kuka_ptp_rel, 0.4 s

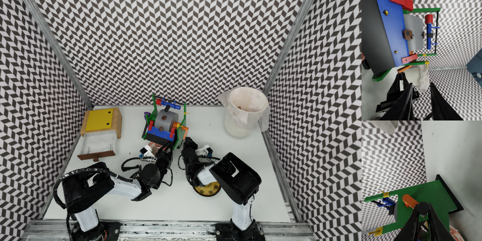R joints 40 107 38 54 36 107, 401 -94 103, 97 5 -23, -23 11 -97, 17. L joints -58 104 36 73 -39 -84, 323 -5 182, 95 -32 5, -6 -3 100, 34. Camera -103 -68 887, 63 2 -78, 1 -100 -1

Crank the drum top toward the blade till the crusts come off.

R: PTP_REL {A1 -1.59, A2 2.32, A3 0.90, A4 2.96, A5 -1.47, A6 -0.61}
R: GRIP(0.6)
L: GRIP(33.5)
